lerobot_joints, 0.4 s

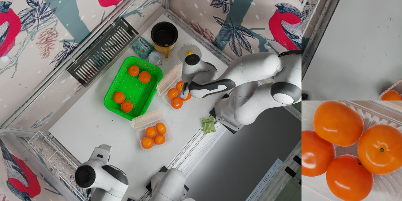R joints 33 -21 -22 -170 4 141 34, 268 -216 159, -21 13 -97, 34 -92 -19, 78. L joints 12 -46 4 -143 2 97 34, 299 396 453, 0 0 -100, 42 -91 1, 0. Camera 211 190 1523, 12 -14 -98, -74 -67 1
{"right_j1.pos": 33.1, "right_j2.pos": -20.7, "right_j3.pos": -21.6, "right_j4.pos": -170.2, "right_j5.pos": 3.7, "right_j6.pos": 140.6, "right_j7.pos": 34.3, "right_grip.pos": 100, "left_j1.pos": 11.8, "left_j2.pos": -45.7, "left_j3.pos": 3.7, "left_j4.pos": -142.6, "left_j5.pos": 2.5, "left_j6.pos": 97.2, "left_j7.pos": 34.2, "left_grip.pos": 0}

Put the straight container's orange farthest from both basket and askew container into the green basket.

{"right_j1.pos": 40.7, "right_j2.pos": -6.9, "right_j3.pos": -23.9, "right_j4.pos": -169.5, "right_j5.pos": 17.3, "right_j6.pos": 151.2, "right_j7.pos": 25.2, "right_grip.pos": 99, "left_j1.pos": 11.8, "left_j2.pos": -45.7, "left_j3.pos": 3.7, "left_j4.pos": -142.6, "left_j5.pos": 2.5, "left_j6.pos": 97.2, "left_j7.pos": 34.2, "left_grip.pos": 0}
